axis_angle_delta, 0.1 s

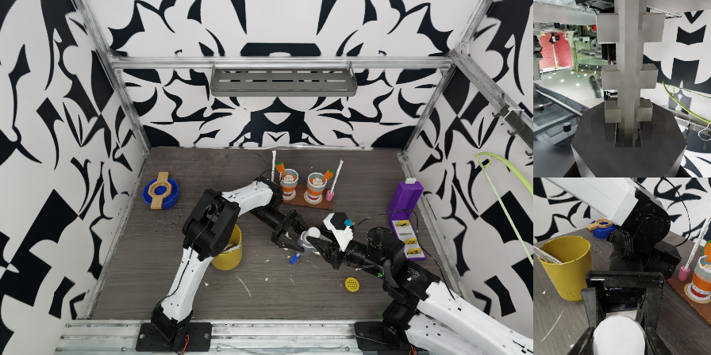R 201 -79 221, 57 78 -26, 81 -59 -1, 35. L 212 -65 155, -63 -77 -8, 78 -63 0, 48. Camera -151 59 883, 64 -1 -77, -1 -100 1

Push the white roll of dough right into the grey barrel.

right position: -0.1 0.0 -1.3; rotation: -0.74 0.67 0.01 2.2; gripper: 3.3
left position: -0.1 -0.2 0.3; rotation: -0.91 0.26 -0.32 0.7; gripper: 0.5
